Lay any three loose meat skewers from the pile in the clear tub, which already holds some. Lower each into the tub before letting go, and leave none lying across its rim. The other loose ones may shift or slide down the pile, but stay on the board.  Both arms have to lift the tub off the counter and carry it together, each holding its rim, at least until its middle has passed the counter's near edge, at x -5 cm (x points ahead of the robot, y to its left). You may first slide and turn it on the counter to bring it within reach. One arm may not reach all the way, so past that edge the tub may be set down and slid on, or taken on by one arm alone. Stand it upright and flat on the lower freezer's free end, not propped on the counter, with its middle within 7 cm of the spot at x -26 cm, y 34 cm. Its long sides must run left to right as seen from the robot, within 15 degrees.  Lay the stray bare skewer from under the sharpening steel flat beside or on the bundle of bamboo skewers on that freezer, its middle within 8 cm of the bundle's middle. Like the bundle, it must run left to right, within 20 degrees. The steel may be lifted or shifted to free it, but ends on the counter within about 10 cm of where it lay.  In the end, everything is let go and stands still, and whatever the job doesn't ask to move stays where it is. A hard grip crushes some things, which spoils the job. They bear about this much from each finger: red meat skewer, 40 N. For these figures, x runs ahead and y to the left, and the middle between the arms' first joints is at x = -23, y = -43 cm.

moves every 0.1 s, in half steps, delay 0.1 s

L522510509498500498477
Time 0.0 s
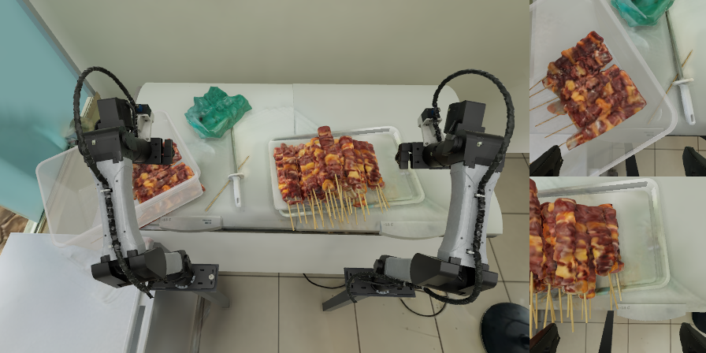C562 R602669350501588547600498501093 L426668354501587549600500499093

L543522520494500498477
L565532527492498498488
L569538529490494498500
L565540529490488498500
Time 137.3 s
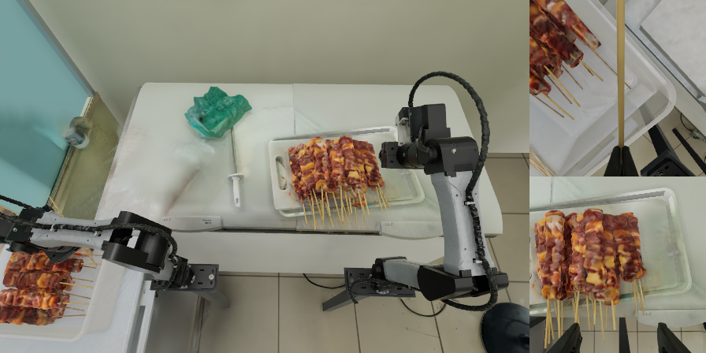C562 R587668351501585552600500499060 L368704299482597518571500570003

L459498430500476500498
L461500428500478498498
L463500424500480498498
L474502449500488498498
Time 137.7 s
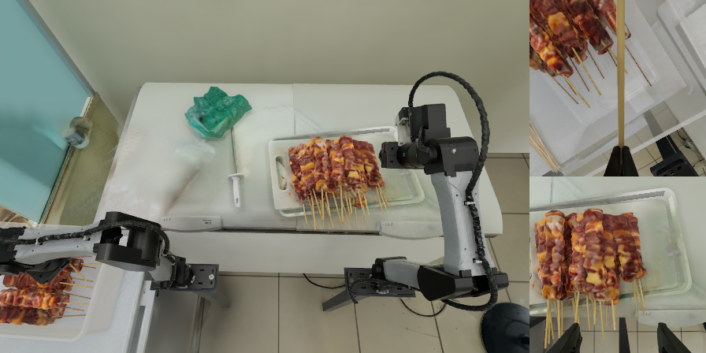C562 R587668351501585552600500499060 L362704286479597515559500581003

L478504449502490498498
L479504441502488498498
L474504423500484498498
L479506443500488498498
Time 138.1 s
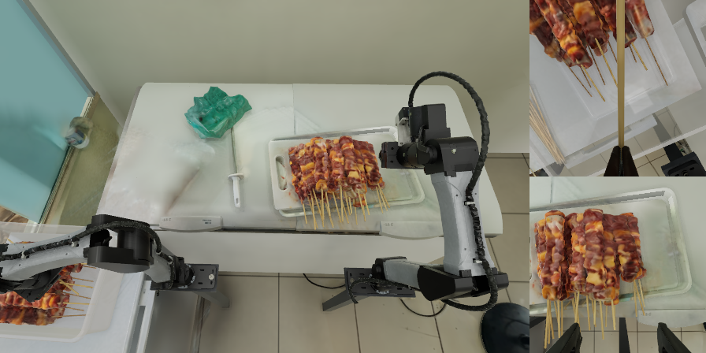C562 R587668351501585552600500499060 L359704276478597513551500586003

L483508445500490498498
L485508439500490498498
L482508419500484498498
L485508441500490498498
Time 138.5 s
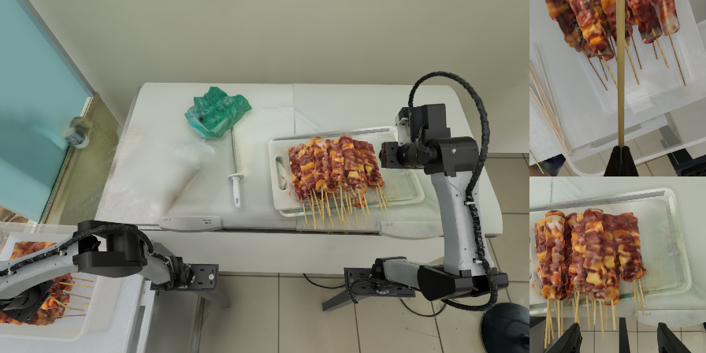C562 R587668351501585552600500499060 L356704265478597510543500590003

L491510444502490496498
L493508438502490496498
L494508418502486498498
L497510438502490498498
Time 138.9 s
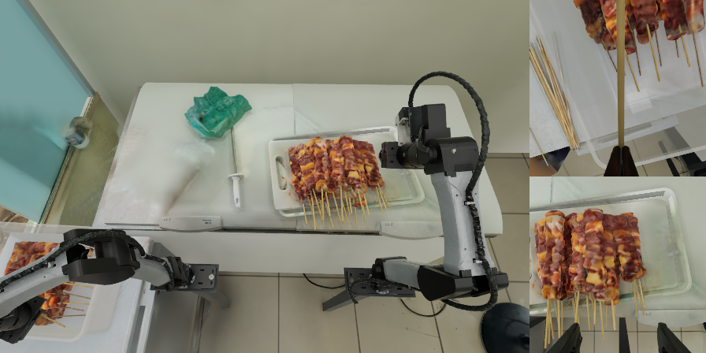C562 R587668351501585552600500499060 L354704253477597508536501593003

L501514444502492496498
L501516442502492496498
L502518424502488498498
L503518440502490496498
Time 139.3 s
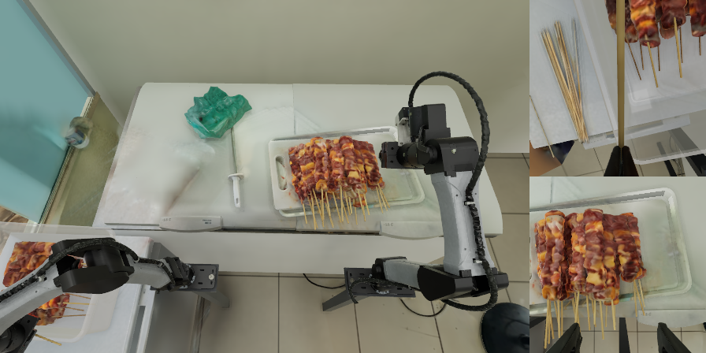C562 R587668351501585552600500499060 L355705242477597506529501596003

L505524444502492496498
L503530442502494498498
L507540428502492498498
L505534440502494498498
